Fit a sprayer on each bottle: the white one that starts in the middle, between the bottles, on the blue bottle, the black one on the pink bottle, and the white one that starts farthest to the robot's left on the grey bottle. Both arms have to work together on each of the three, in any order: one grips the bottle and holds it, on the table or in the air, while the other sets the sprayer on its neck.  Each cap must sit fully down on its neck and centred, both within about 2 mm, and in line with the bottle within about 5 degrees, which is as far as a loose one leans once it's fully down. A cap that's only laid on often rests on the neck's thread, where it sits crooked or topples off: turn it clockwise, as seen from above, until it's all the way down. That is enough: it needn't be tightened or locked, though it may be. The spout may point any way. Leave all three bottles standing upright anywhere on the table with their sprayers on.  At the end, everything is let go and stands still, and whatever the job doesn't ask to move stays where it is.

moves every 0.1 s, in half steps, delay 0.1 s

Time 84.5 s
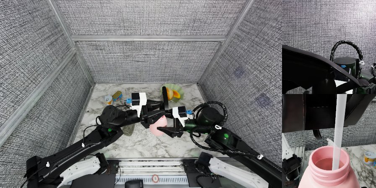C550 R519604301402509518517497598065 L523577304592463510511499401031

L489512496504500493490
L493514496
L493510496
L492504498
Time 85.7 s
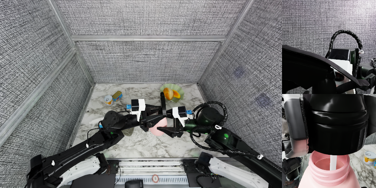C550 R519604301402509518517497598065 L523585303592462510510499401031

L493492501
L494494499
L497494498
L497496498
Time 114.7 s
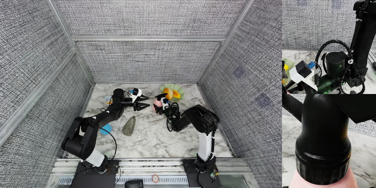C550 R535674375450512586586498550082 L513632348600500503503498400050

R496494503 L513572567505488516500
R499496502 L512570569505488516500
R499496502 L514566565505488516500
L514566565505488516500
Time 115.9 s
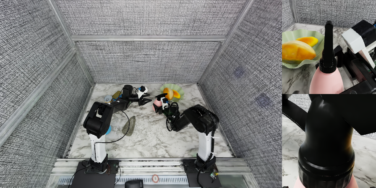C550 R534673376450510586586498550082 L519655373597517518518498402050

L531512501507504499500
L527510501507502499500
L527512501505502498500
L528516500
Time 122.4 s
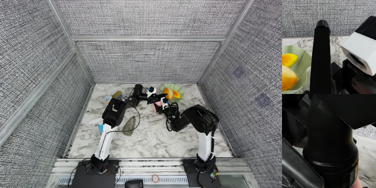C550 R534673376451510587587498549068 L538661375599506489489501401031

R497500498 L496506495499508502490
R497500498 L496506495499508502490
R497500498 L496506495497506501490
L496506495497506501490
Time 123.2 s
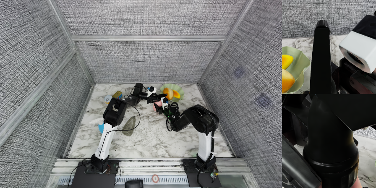C550 R534673376451510587587498549068 L538661375598507484484502401031

L498506499
L500506500
L500506500
L500506500
L500506500
L500506500
L500504500
L500504500
L500502500499500502514
L500498500499500502510
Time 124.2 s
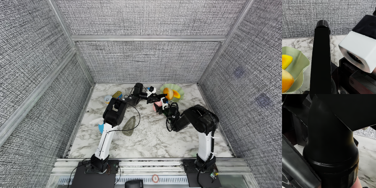C550 R534673376451510587587498549068 L538661375598506483483502401031

R500500500498500499514 L500498500499500502521
R510500506498504499508 L501484503505498498511
R514500508498506499506 L503476504509498496506
R521500512500510500500 L501464503513500493500
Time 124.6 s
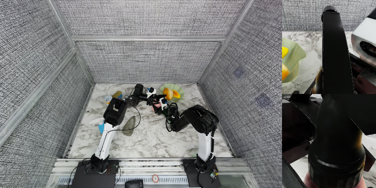C550 R531673374447511584584498554076 L538666375598509483483494402052

R519500511500510500500 L501462503515500494500
R519500511500508500500 L501462503515500494500
R517500510500508500500 L503464504515498494500
R512500507500506500509 L480464507512500495500
R510498506500504500509 L456464512512500495500
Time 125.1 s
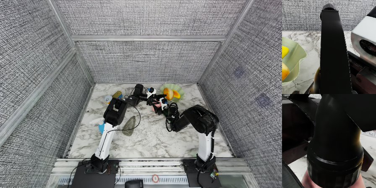C550 R532674374448511584585498553077 L538666375598509483484495401052

R509496505502504501515 L440460505509504496500
R506496506502502501510 L429456499506506497500
R503496504502502501505 L439452494505506496500
R499496502 L453448490506508494500
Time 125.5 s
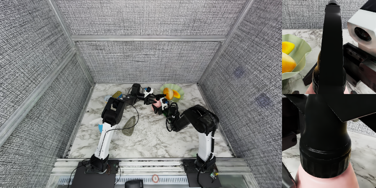C550 R533674375449512585586498551093 L531666377598510485485497401052

R499496502 L465452485506508494500
R497496501 L468456487503508495500
R497496501 L466458490503506495500
R497496501 L467456493505506496500
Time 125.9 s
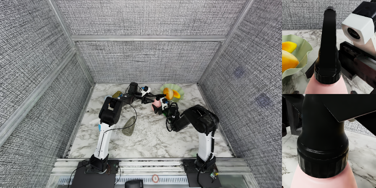C550 R533674375450512586586498551093 L527664378598509485485498401052

R498496499 L470456492505506496500
R498496499 L473454492505506496500
R498496499 L474450493506506494500
R498496499 L479448493507506492500
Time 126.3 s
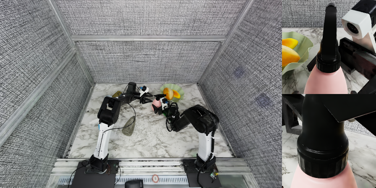C550 R533674375450512586586498551093 L523665378598510485486496401052

L483446493507506492500
L486448492508506493500
L489450491507508492500
L489450491507506492500
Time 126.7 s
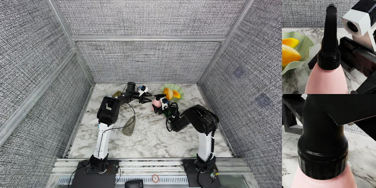C550 R533673375450511586586498551093 L522664379598510486486497401052

L489450491507506492500
L492454493507506495500
L494468494505504496500
L497490496
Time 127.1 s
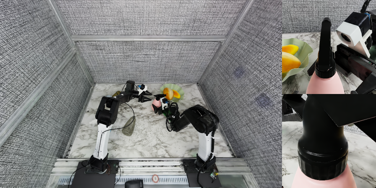C550 R533673375450511586586498551093 L521658378598508484484500401052

L501506498
L500510500
L501512503
L499512502
L499510502
L501510503
L501510503
L499510502
L500510500
R513510482488500493500 L500510500
R526520462477500487500 L500510500
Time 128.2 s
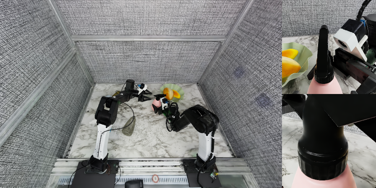C550 R533673375450511586586498551093 L521656377598507483483502402052

R538512441471500486500 L501508503
R543504432469502485500 L501508503
R547504428467504486500 L501508503
R537514443470502488500 L501508503
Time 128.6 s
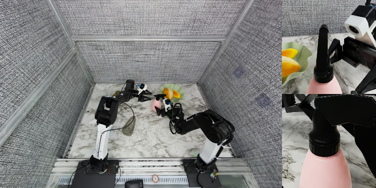C550 R538669366451520585586499550093 L521656377598507483483501402052

R518528460464510494500 L489520496490490513500
R500540472456520501500 L477530492484482525500
R487544474448524503500 L462534486478474536500
R471532474449522506500 L453516481478470540500
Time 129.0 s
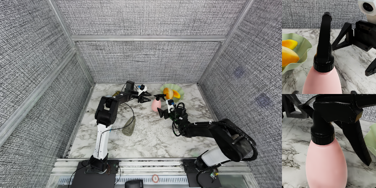C550 R541667360455530584589505546093 L519663377598512487487492401052

R471522482452524508495 L449492476484468541500
R475528479451524505495 L448480473486468541500
R475532475450524504495 L447484472486468541500
R474530472450524504500 L444492473483468543500
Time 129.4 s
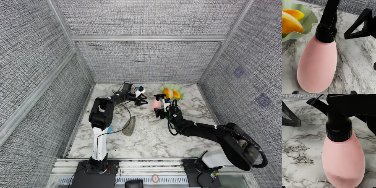C550 R534666358460543581592518536088 L511666374595531499506479402052

R474524472451524505500 L442500472480466544500
R475522470451522505500 L440504471477466545500
R475524470450522504500 L439504466476466544500
R475528467451522502500 L438502468476466544500
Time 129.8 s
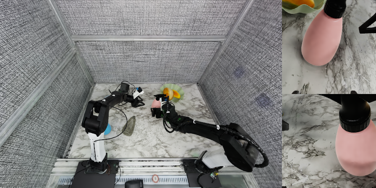C550 R528665355464556574593530523087 L503668370586550509526473407052

R473536466449522501500 L437502465476464544500
R474544465447522500500 L435502464476464544500
R475546463445520499500 L435502461476464544495
R473542462447520500500 L435502461476464544495
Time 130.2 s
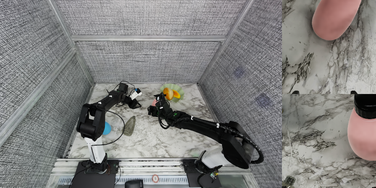C550 R522664353466568566592539507087 L494671366571568515547469417051

R470538460447518500495 L436502459476466544500
R469538457446518502495 L438504456476466544500
R467540456446518502500 L438502456476466544500
R468540455446516502500 L437498458477466545500
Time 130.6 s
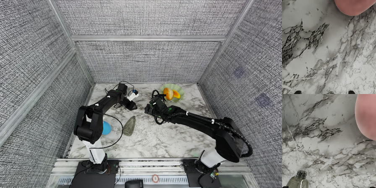C550 R516665351468578554589544490082 L484674362553583516566471431047

R468540455444516501500 L439494457477466545500
R466538454444516501500 L443490459479466546500
R466538454444516501500 L444484462480466544500
R468538450444516501500 L444486462480468544500
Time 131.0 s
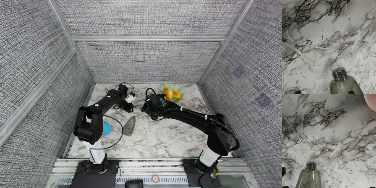C550 R510666349467585540585546473082 L475677356532594511582479447047

R469538448444514501500 L442490461480468544500
R469538448445514499500 L442496461477468545500
R467536449445514499500 L441502458477468545500
R468536450447514500500 L445506460476470544500
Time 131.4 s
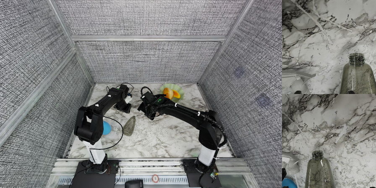C550 R503668346464590525579543457082 L467677353512599506592491462047

R481534453455510498500 L456502464480478535500
R485534457459508495500 L463498468482482531500
R485530462463508496500 L468496471484484528500
R482528467465506497500 L471496474485486526500
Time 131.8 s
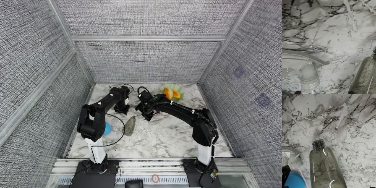C550 R499669344462591513574539445082 L461679349498600497597502474047

R489530466471504495500 L476494477487490523500
R492530470473502494500 L479492477488492521500
R491530472474502493500 L479492479489492519500
R487530474475502495500 L479492479489492519500
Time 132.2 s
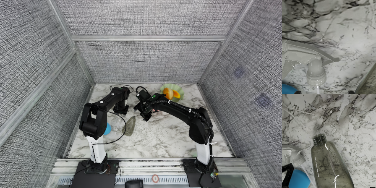C550 R496669343460591507571536440082 L458681347490599492598508481047

R486530476475502495500 L479494479487492520500
R491532475476502494500 L479494479487494518500
R496528475479500493500 L485490482489496515500
R502528476483498490500 L487486481493498512500
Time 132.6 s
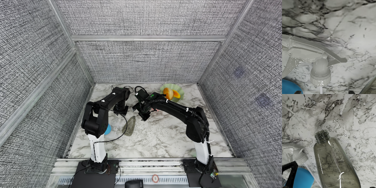C550 R493670343458591503569534436082 L457682346485598488598513485047

R505528475485498489500 L490484485494500510500
R504528477487498490500 L490484485495502509500
R506528478487496490500 L493484484495502509500
R505526480489496491500 L493484484495502509500
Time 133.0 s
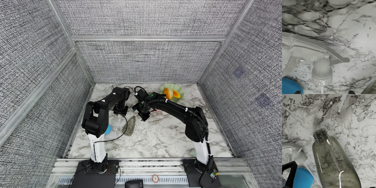C550 R493671342459591501569532435082 L456682346484598487598514486047

R505516487492498493500 L493484487496502507500
R502504492 L498488492
L498492495
L499494497
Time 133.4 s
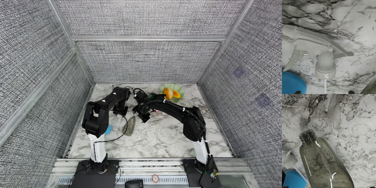C550 R494674340462593496570526434082 L455681345481597485597517485047

L500496500
hold
L501496503
L501498503
L501498503
hold
L501498503
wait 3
L498520503
L495540504505500498500
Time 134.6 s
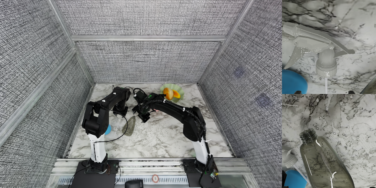C550 R494673339462592496570526434082 L455681344480597484597517484047

L494554503505500498500
L493550501
L494540503
L493536501
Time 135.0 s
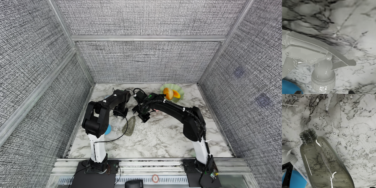C550 R494673339462592496570526434082 L455686344481597486597517485047

L490536494
L490532494
L489528496
L487526495497502501500
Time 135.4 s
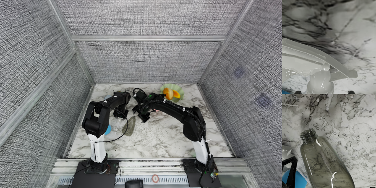C550 R494673340462592496570526434082 L455690343481597487597517485047

L485526489
L485524489495500502500
L487522490495500502500
L490516494
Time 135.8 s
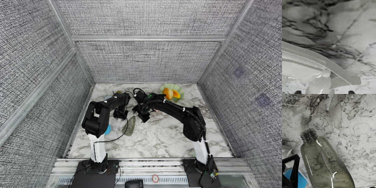C550 R493673340462592496570526434082 L454692343481597488597517485047

L489516491
L489516491495502502500
L489516491495502502500
L491512492
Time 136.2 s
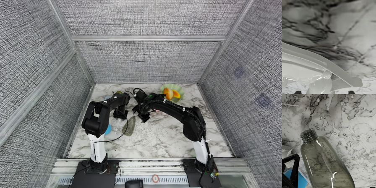C550 R493673340462592496570526434082 L454693343482597487598517485047

L494510494
L497508496
L499508497
L499506497
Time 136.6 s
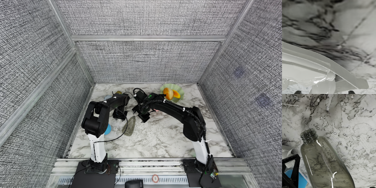C550 R493673340462592496570526434082 L453693342481597487597517484047

L499506497
L499504497
hold
hold
